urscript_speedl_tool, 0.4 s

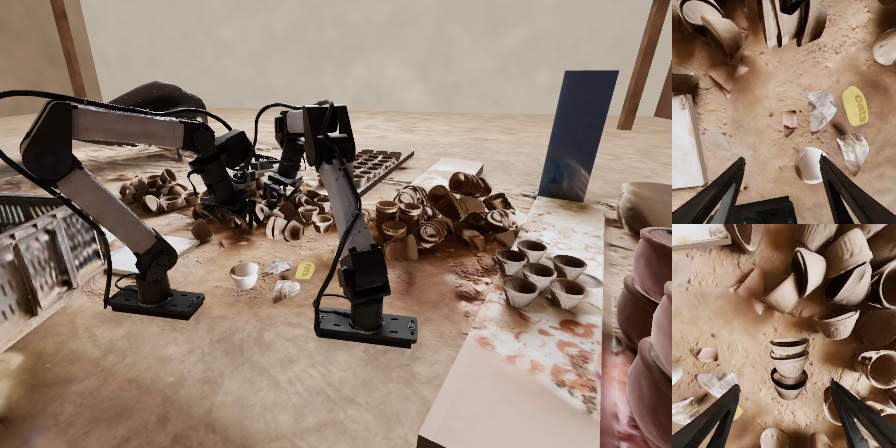R -167 363 1036, -31 95 8, 34 3 94, 91. L -248 354 851, 14 92 36, 92 1 -39, 74. Camera 489, 0 39 92, 100 0 0

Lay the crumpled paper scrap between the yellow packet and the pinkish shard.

speedl(in_tool([-0.003, -0.001, 0.002, 0.00, 0.00, 0.00]), a=5) # right
rq_move(0) # right
speedl(in_tool([0.000, 0.000, 0.000, 0.00, 0.00, 0.00]), a=5) # left
rq_move(50) # left
